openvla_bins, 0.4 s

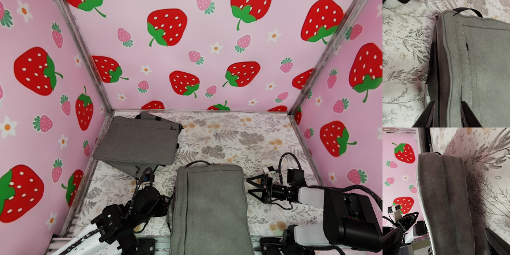R 262 260 840, -89 -5 46, 28 72 63, 93. L -101 282 736, 41 7 91, 89 -25 -38, 29. Camera 879, 2 -65 -76

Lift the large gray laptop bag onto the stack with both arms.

126 133 131 129 129 131 255 139 143 127 122 128 146 77
